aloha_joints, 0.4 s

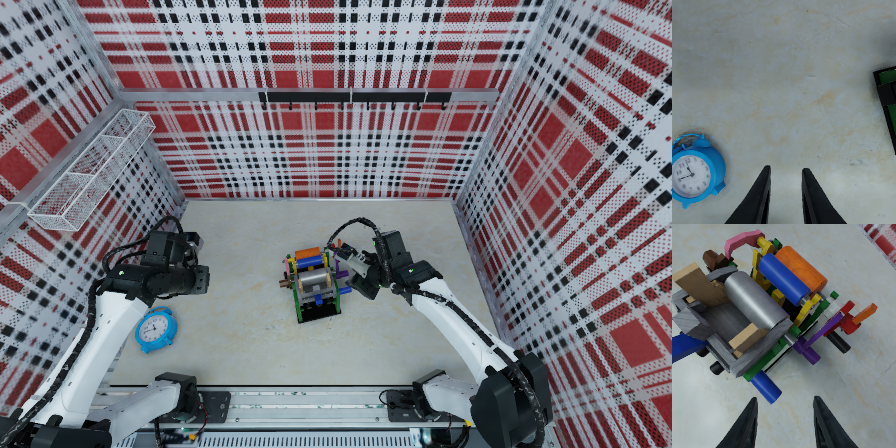R joints 24 71 56 -37 -19 -32, 278 -120 179, 40 54 -74, 86 -49 11, 40. L joints -8 61 63 -62 -4 -7, 257 280 203, 50 -1 -86, -1 -100 1, 22. Camera -124 -71 879, 65 0 -76, 0 -100 0
[-0.134, 1.057, 1.105, -1.082, -0.067, -0.117, 0.23, 0.415, 1.232, 0.981, -0.648, -0.339, -0.561, 0.43]

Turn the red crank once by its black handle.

[-0.134, 1.057, 1.105, -1.082, -0.067, -0.117, 0.23, 0.340, 1.358, 1.105, -0.745, -0.492, -0.271, 0.44]
